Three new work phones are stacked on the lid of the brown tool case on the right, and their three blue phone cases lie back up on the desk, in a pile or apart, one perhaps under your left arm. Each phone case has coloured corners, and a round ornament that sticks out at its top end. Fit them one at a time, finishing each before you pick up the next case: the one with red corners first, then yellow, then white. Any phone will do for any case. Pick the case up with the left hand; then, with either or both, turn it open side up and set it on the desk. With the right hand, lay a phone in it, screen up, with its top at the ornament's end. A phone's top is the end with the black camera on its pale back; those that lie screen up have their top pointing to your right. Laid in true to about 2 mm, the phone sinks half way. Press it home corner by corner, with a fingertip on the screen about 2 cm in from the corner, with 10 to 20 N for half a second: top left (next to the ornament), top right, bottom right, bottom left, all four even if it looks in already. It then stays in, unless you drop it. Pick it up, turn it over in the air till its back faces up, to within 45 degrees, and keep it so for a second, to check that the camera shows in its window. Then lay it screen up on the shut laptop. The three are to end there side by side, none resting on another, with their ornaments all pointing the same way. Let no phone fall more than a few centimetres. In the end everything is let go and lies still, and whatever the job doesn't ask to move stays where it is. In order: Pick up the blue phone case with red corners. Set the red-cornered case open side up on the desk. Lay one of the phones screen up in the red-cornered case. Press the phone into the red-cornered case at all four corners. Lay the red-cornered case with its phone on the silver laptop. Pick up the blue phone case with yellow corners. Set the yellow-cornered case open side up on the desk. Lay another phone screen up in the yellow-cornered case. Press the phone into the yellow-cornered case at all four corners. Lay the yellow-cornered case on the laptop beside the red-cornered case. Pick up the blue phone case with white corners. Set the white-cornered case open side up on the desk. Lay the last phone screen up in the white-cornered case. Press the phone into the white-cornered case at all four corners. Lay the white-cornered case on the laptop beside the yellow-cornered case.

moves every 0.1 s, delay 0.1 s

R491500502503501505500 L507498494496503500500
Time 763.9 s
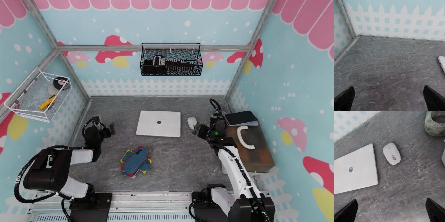C551 R551679359489572569591535477099 L403695381491532594599496510100

R483500504506502510500 L515496489491506500500
R463498509512503522500 L533490475480512500500
R445491515519503533500 L549486464471519500500
R432484521522503543500 L560488454462523501500
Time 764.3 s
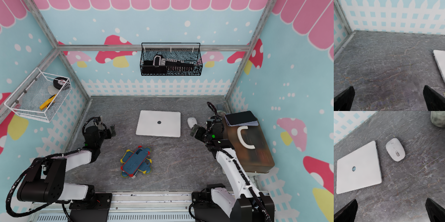C551 R543685359481568571585548477099 L411690377500542591600497502100

R428478526523502550500 L562500443454524503500
R427471529521500555500 L562520433447524508500
R427468530519497558500 L559529425444524511500
R428462528517493558500 L555531422445522516500
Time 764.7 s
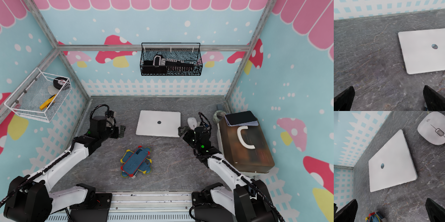C551 R521690363456546577555581482099 L435684365520572566597497474100

R429455525516490558500 L551527422447521519500
R443450519515490549500 L547520425452518522500
R456449512515491541500 L542514429457517524500
R474447508515494529500 L527508441466512522500
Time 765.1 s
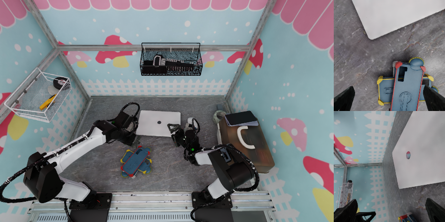C551 R503691369437521575517598486099 L457691346515596522587497451100

R485453506513496519500 L513504452474507519500
R492461504511497512500 L497500467483502513500
R494472503509498508500 L490497480489499509500
R495478503507498505500 L489497488493498506500
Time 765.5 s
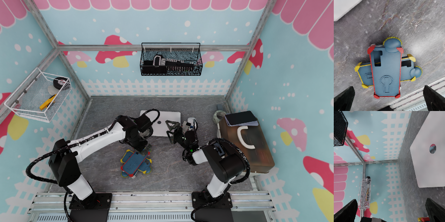C551 R500684370434508574504600493099 L463693336504600503583499444100

R496482503506499504500 L492496492495498504500
R496487502504499502500 L495497494496499503500
R497493501 L495497495497499503500
R498498500 L496498496498499502500
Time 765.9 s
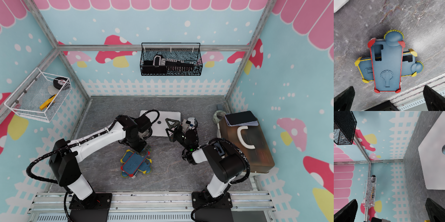C551 R500680371433502574501600498099 L462692335501600501583499445100

L497499497
L498500498
hold
hold
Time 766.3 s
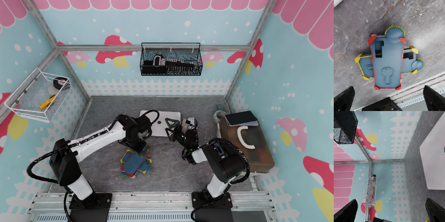C551 R499679371433501574500600498099 L461692334500600499584500445100

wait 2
L501507502
L502513504
L503528508500502500500
L503540511
L502538510
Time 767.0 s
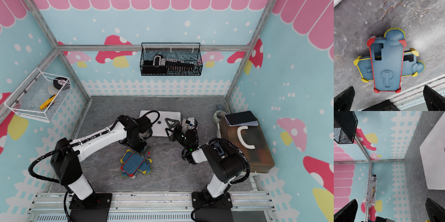C551 R499679371433501574500600498099 L461697335499600498584500445100

L503534511501502498500
L504528510503502497500
L503524508503502497500
L502523506502502498500
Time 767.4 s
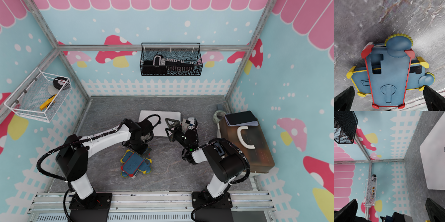C551 R499679371433502574501600498099 L462706336499600498583500445100

L501521505
L500518504
L499517503
L499515502
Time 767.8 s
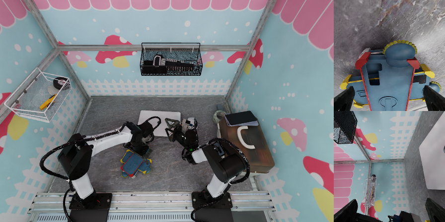C551 R499680371433502574501600498099 L462711337500600499583499444100

L499515502
L498515501
L498514501
L497514500
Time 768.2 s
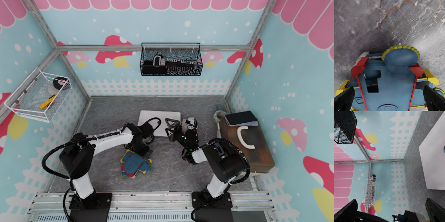C551 R499680371433502574501600498099 L462714337501600500583499444100

L498511501
L497509501
L497507501
L497506500
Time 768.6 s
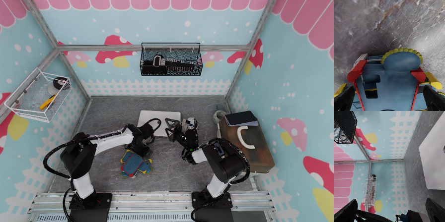C551 R499680371433502574501600498099 L463715338501600500583499444100

L497506499
L497506499
L497505499
L498503500
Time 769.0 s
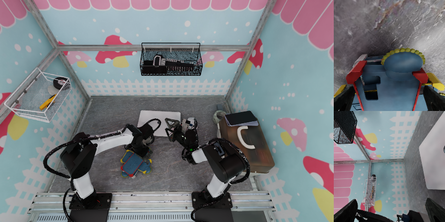C551 R499680371433502574501600498099 L462716338501600500583499444100

hold
hold
hold
L499501500500500501494
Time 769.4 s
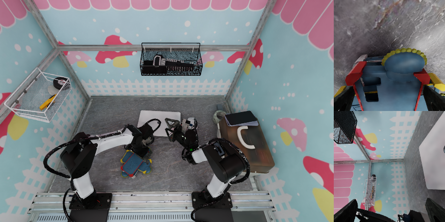C551 R499680371433502574501600498099 L462716338501600499582499443100

L499501500500500501494
L499501500500500501488
L499501500500500501488
L498501500500500501488
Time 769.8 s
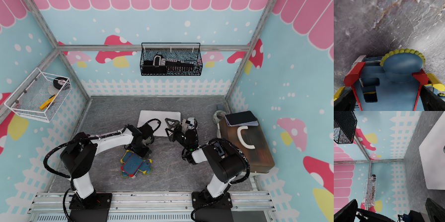C551 R499680371433502574501600498099 L463716338502600499582498443085

L498501500500500501488
L498501500500500501488
L498501500500500501488
L498501500500500501494
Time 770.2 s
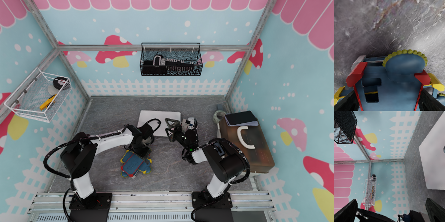C551 R499680371433502574501600498099 L463716338502600499582498443079

L498500500500500501494
L498494500500500501494
L498488500500500501504
L500474503500497496500
L503460506500493491500
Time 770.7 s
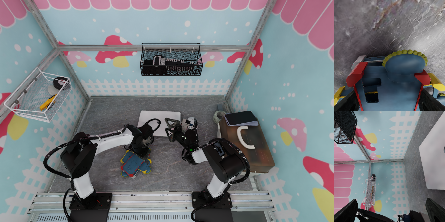C551 R499680371433502574501600498099 L461716337500600498583499444079

L513450515501485478500
L523442521503478466500
L530440524504472456500
L535442526504470451500
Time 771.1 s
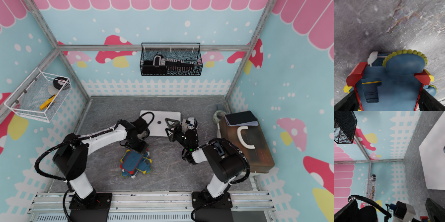C551 R499680371433502574501600498099 L461706343519598502590483461079

L538446526503470448500
L541446528503471447500
L544445533503474444500
L545443537505477441500
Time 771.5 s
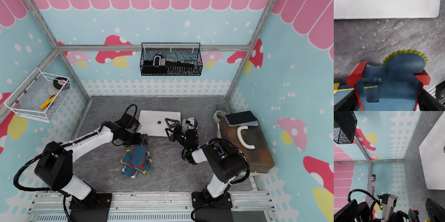C551 R499680371433502574501600498099 L467699349553584515585448492079

L546443542505484438500
L547441545505490435500
L548436548506500434500
L547435547507508435500
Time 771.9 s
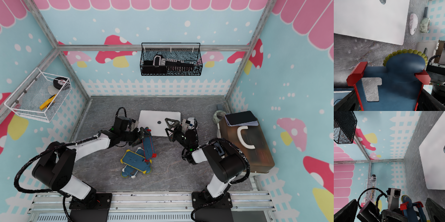C551 R499680371433502574501600498099 L475697361581552528551415511079

L541435538509513443500
L534435528511516451500
L525435516513515462500
L517435506516513473500
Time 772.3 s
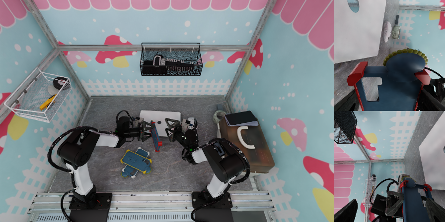C551 R499680371433502574501600498099 L484696372595519525515403517079

L510437497517510482500
L507446496516509487500
L505457496513507491500
L505462497512506493500
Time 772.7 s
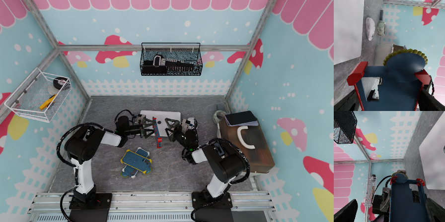C551 R499680371433502574501600498099 L486688372597507522505401511079

L503469498511505494500
L502475498509503496500
L501482498507502497500
L500489499504500499500
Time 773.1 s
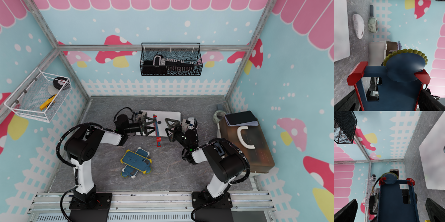C551 R499680371433502574501600498099 L487682371598501518500400503079

L500495500
hold
L500503501
L500504502
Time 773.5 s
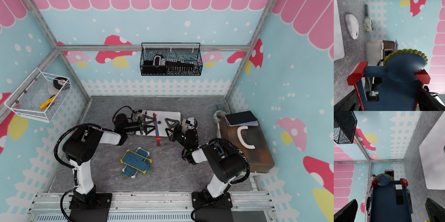C551 R499680371433502574501600498099 L487679371598500517499400501079

L500504502
L500504501
L500504501
L500503501
L500503501
L500502501
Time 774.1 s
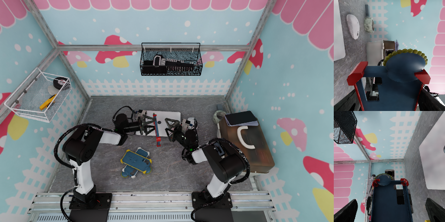C551 R499680371433502574501600498099 L487680371598500518500400501079

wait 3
R497500498500498500500
R494501495501497501500
R486502489501493501500
R480503484501490501500
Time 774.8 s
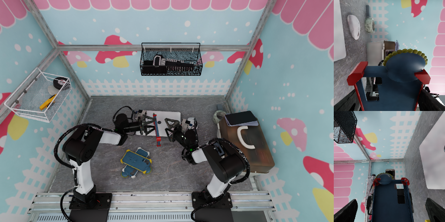C551 R498679370431501573500600499099 L487680371598501518500400502079

R484505487500491501500
R485506487500492501500
R487506488500493501500
R486506487500493500500
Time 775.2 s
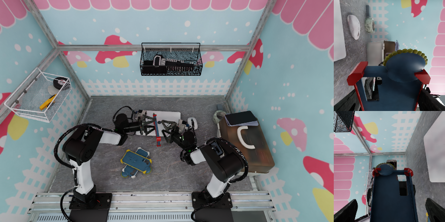C551 R493679366426499567500600501099 L487680371598501518500400502079

R488506488499494500500
R490506490499495500500
R492506491499496500500
R492506492499496500500
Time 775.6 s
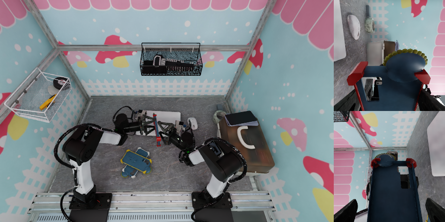C551 R489679363422499563499600501099 L487680371598501518500400502079

R494507494498497500500
R495507494498497500500
R495507494498497500500
R496507495
